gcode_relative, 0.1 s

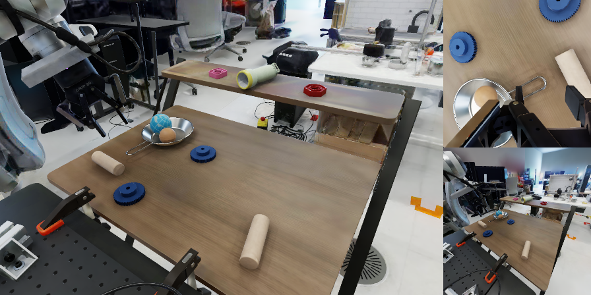R 479 219 100, 20 -34 -92, -82 45 -34, 49. Camera 185 -321 401, 65 53 -55, 61 -79 -4

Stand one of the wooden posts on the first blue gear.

G91 G1 X-3.7 Y4.8 Z0.6 A-1.8 B2.7 C2.6 S50.3
